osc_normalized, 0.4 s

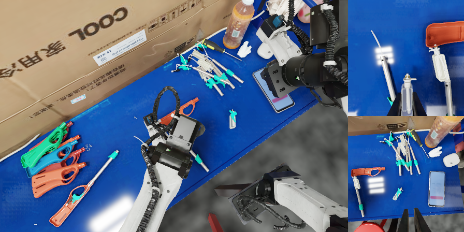R 255 -313 241, 46 0 -89, 0 -100 0, 8. L 248 -32 45, 30 0 -96, -3 -100 -1, 15. Camera 145 0 742, 25 -15 -96, -51 -86 1

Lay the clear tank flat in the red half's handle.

[0.000, 0.000, 0.000, 0.000, 0.000, 0.000, 0.81, -0.004, 0.337, 0.167, 0.023, -0.026, -0.305, 0.78]
